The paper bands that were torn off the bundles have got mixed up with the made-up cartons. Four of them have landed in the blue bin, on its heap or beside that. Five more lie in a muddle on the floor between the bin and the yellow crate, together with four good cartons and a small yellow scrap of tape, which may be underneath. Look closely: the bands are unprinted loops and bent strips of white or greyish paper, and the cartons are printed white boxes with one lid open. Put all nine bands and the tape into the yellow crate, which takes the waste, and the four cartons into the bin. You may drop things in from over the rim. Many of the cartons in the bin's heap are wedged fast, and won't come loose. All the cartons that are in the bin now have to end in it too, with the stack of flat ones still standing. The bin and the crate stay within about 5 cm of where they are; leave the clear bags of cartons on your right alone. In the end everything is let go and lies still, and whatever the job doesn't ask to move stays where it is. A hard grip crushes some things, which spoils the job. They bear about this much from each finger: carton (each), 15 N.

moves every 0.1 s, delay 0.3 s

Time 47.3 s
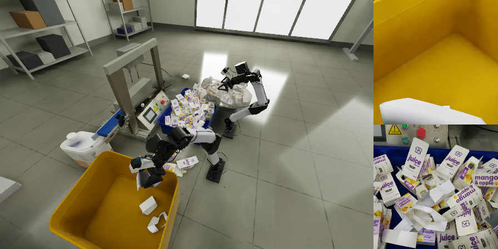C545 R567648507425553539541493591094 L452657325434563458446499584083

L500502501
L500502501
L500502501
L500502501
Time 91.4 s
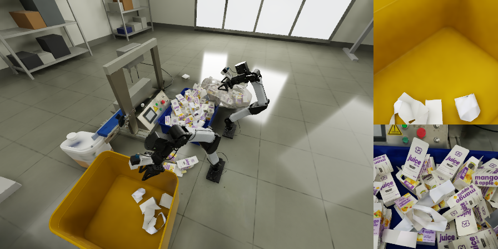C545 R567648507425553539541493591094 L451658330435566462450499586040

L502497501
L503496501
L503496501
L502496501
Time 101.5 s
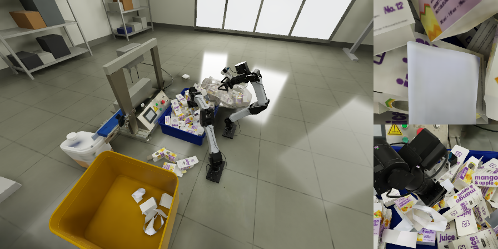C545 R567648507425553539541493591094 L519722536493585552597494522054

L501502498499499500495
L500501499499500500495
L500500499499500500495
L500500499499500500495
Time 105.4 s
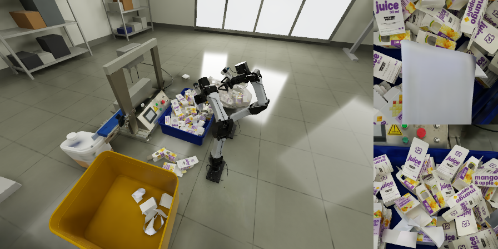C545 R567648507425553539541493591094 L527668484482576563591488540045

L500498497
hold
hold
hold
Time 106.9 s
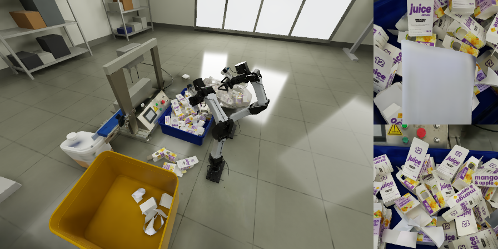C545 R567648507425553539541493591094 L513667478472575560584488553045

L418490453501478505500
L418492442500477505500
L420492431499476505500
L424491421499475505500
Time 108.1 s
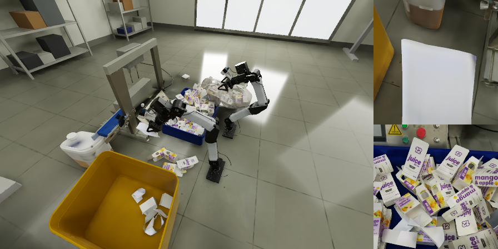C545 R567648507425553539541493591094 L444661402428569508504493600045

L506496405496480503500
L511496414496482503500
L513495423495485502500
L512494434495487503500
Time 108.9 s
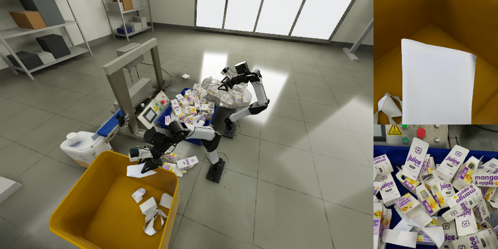C545 R567648507425553539541493591094 L449658337433566466453497588045

L493499495
L492499498498502501500
L492500498
L492500498
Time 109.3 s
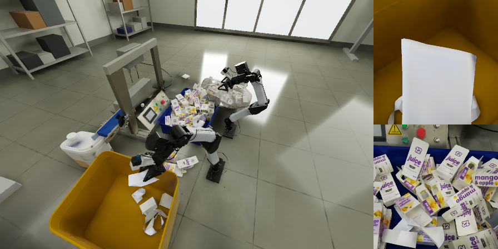C545 R567648507425553539541493591094 L452658329435565461447498585045

L492500498
L492500498
L494499499
L496498500
L498496501
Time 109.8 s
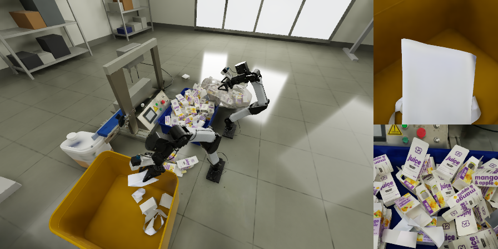C545 R567648507425553539541493591094 L451658328435565461448498585045

L499497501
L500498501
hold
hold
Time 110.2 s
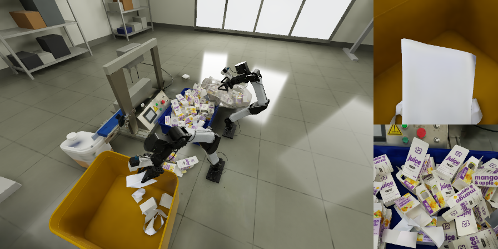C545 R567648507425553539541493591094 L450658328434564461448499585045

hold
L501500501500500500522
L501500501500500500522
L501500501500500500512
hold
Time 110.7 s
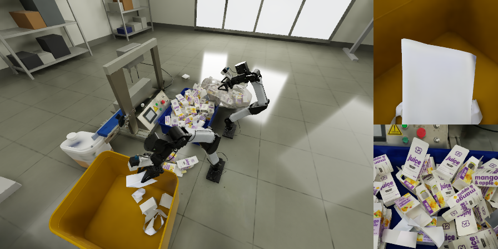C545 R567648507425553539541493591094 L450658328434564460448499586050

hold
hold
hold
hold
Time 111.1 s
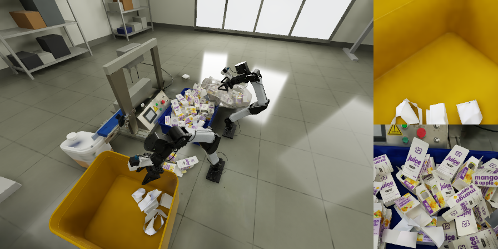C545 R567648507425553539541493591094 L450658328434563460448499586066

L501498501
L501497501
L501497501
L502497500
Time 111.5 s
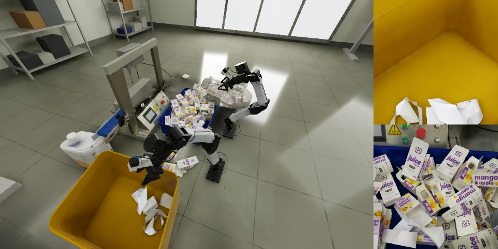C545 R567648507425553539541493591094 L450659328434564461448499586066

L501497500
L501498500
hold
hold
hold
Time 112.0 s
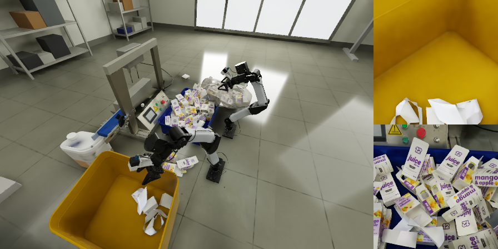C545 R567648507425553539541493591094 L450658328434564460448499586066

L498500503500501500500
L494501510501503500500
L488503521502505499500
L481505536503508499500
L475508551504512498500
L474512563505514497500
L474516573506515496500
L477521584508516495500
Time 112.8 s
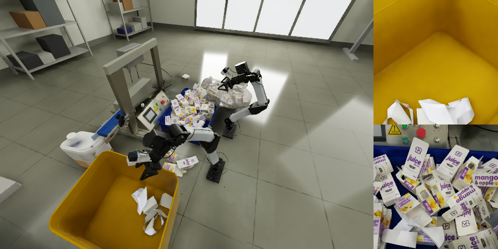C545 R567648507425553539541493591094 L446658335431564465454499589066

L481521595508518494500
L488519603508519494500
L496518610507521494500
L507521615507522492500
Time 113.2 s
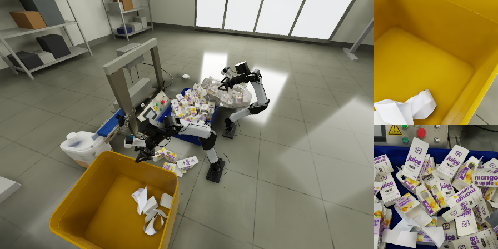C545 R567648507425553539541493591094 L437661362427567483474497597066

L518522618507522491500
L529522620506523491500
L541523619505523490500
L553522615504523490500
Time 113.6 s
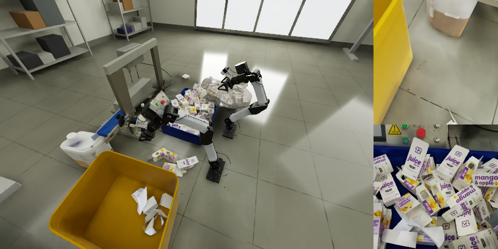C545 R567648507425553539541493591094 L436666401429571507502492600066

L563521608503523490500
L573522599502523489500
L580521590501522490500
L586521579500521490500
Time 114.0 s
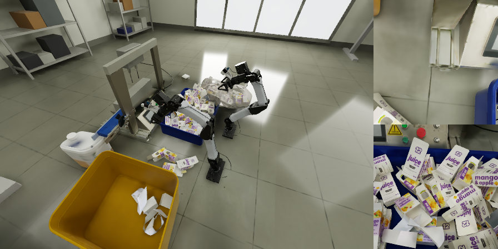C545 R567648507425553539541493591094 L451672443442575530533487594066

L591520569499521490500
L591519558498520491500
L591518547497518491500
L588519536497517492500
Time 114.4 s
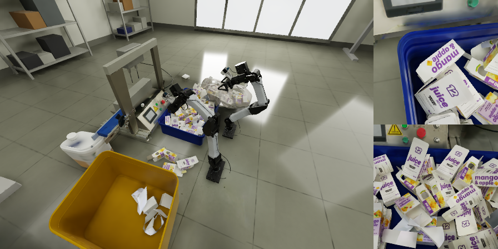C545 R567648507425553539541493591094 L480678475461580546559484579066

L584518526496515492500
L577516517496514493500
L568513511496512494500
L558513505495510495500
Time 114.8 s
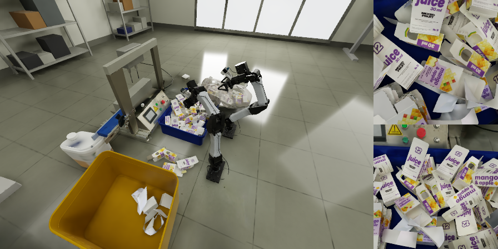C545 R567648507425553539541493591094 L512682492479583552576481562066

L547512501496507496500
L534511498496505497500
L521510496496502497500
L510507496497500498500
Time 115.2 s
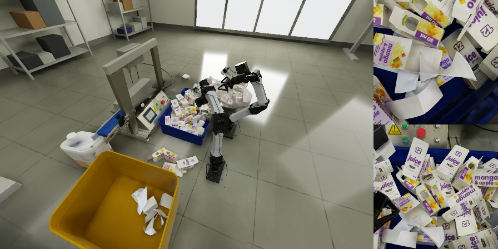C545 R567648507425553539541493591094 L536685497491584553585479548066

L503506496497498498500
L501506496497498498500
L500505496497498498500
L500505496497498498500
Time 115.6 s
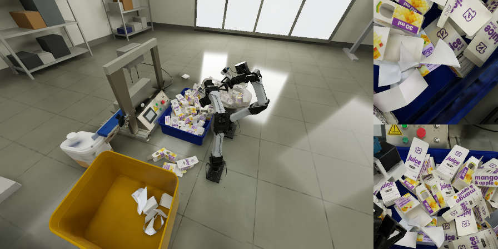C545 R567648507425553539541493591094 L543686497495585552587478544066

L501505496497498499500
L501505496497499499500
L501505496
L499505497
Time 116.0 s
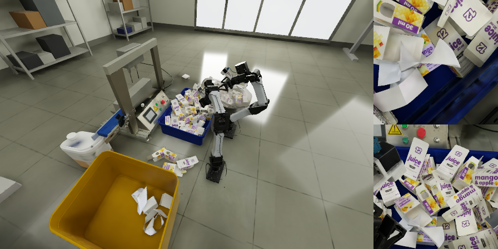C545 R567648507425553539541493591094 L543686497495585552587478544067

L500504498
L500503499
L501503500
L500502500
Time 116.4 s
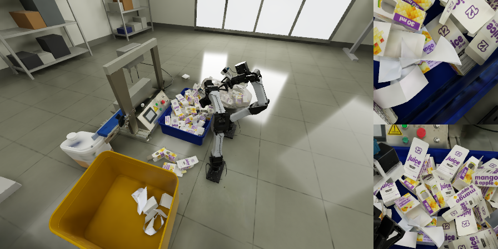C545 R567648507425553539541493591094 L543687496495586551586478546067

L500502500
L500502500
L500502501
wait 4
L500503502499503502500
L499506504498507504500
L498509506497512506500
L497512508496517508500
L496514509496522510500
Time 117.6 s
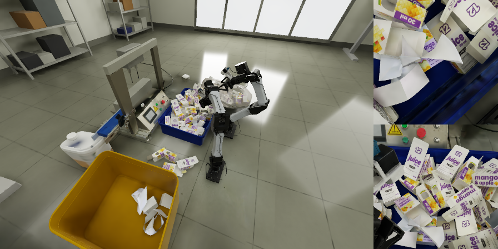C545 R567648507425553539541493591094 L543687496495587550587479545067

L494513510496526512500
L493513511496529513500
L493514513496532514500
L493514514496535514500
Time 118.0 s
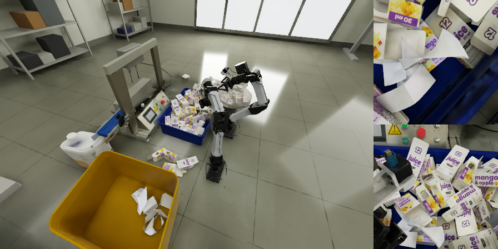C545 R567648507425553539541493591094 L543691497496588546592485535067

L493514513497536514500
L493514512497538514500
L493515512497538513500
L493514513498538512500
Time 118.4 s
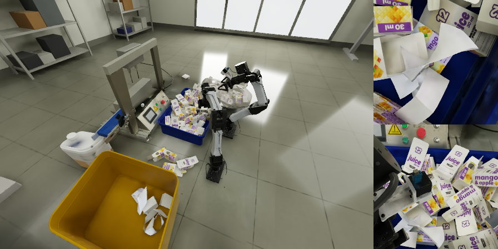C545 R567648507425553539541493591094 L541699500499591541600500504067

L493515511498538511500
L494514509498536510500
L495513509498534509500
L496511508499532508500
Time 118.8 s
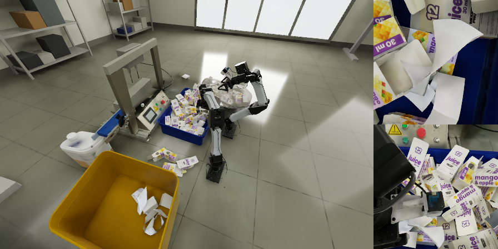C545 R567648507425553539541493591094 L539704503501593537596510474067

L497510507499528507500
L497508505500524505500
L497505505500519504500
L498503504501514502500
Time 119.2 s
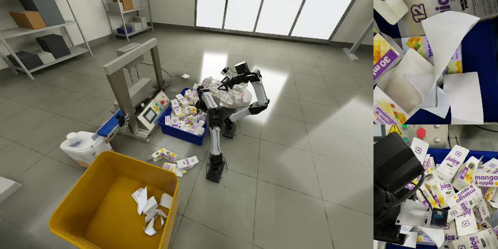C545 R567648507425553539541493591094 L537711505504594533579517442067

L499500504501509501500
L499499503501506499500
L499499503501504499500
L499499503501503499500
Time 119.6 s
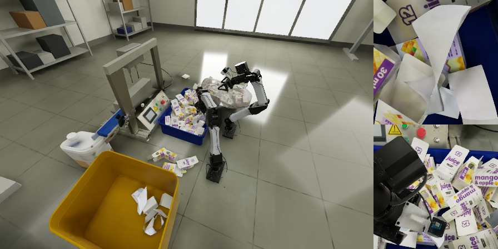C545 R567648507425553539541493591094 L536713506505595531568520429067

L500498503
L500498502
hold
hold
